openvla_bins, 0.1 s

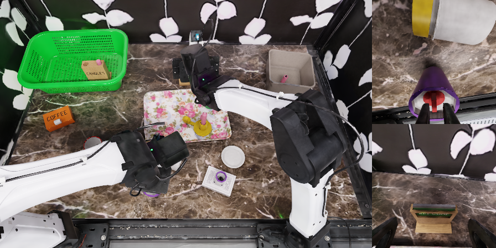R 26 -208 747, -9 -59 81, 100 -7 5, 92. L -90 166 627, 0 45 89, 99 15 -8, 18. Camera 719, 1 -45 -89

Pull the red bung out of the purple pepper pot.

128 128 128 128 128 128 254 128 128 128 128 128 128 47
